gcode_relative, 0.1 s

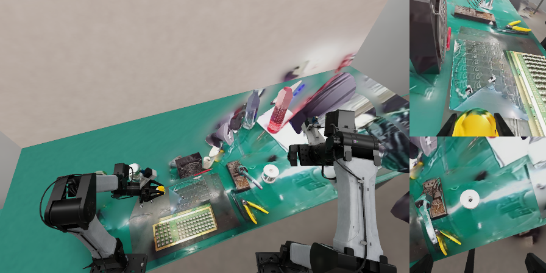R 273 -353 317, 48 0 -87, 1 -100 0, 95. L 280 188 61, 17 -89 -42, -94 -27 21, 39. Camera -103 -30 876, 65 2 -76, 0 -100 -2

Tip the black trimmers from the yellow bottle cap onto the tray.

T2 G91 G1 X-0.4 Y1.9 Z-8.0 A0.2 B-1.0 C-0.1 S35.0
